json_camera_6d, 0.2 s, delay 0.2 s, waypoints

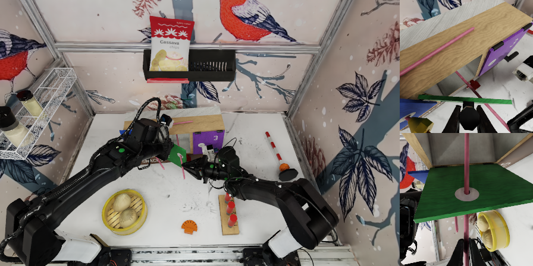R -56 129 801, -93 -9 34, 18 71 68, 5. L -118 38 785, 37 -11 92, 87 39 -30, 17. Camera 883, 2 -63 -77
{"right": {"position": [-0.056, 0.129, 0.801], "rotation": [0.304, -0.695, 0.652, 0.183, 0.714, 0.676], "gripper": 0.005}, "left": {"position": [-0.118, 0.038, 0.785], "rotation": [0.328, -0.914, -0.239, 0.870, 0.391, -0.300], "gripper": 0.017}}

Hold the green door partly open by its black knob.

{"right": {"position": [-0.057, 0.115, 0.815], "rotation": [0.306, -0.696, 0.650, 0.179, 0.712, 0.679], "gripper": 0.000}, "left": {"position": [-0.119, 0.038, 0.784], "rotation": [0.327, -0.914, -0.239, 0.871, 0.390, -0.300], "gripper": 0.000}}
